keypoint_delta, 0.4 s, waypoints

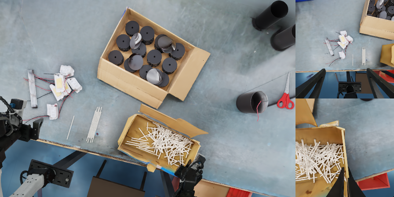R 193 1154 -239, 27 83 49, 87 1 -49, 6. L -432 934 -33, 13 88 46, 97 0 -26, 94. Camera 1255, 0 100 4, 100 0 0

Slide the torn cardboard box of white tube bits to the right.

R666502468483501501478501511
